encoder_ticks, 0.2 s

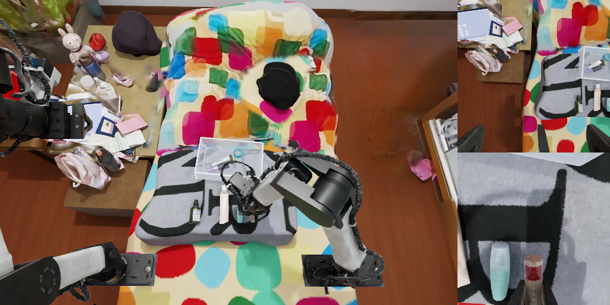R joints 51 126 49 -9 6 46, 209 -78 53, 13 0 -99, 8 -100 1, 14. L joints 14 77 98 -84 6 12, 273 357 493, 48 0 -88, 1 -100 1, 94. Camera -32 7 964, 45 0 -89, 0 -100 1
2630,3477,2610,1948,2112,2574,14,2202,2921,3168,1092,2120,2180,94

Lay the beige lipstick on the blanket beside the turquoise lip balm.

2637,3507,2594,2002,2142,2604,10,2202,2921,3168,1092,2120,2180,94
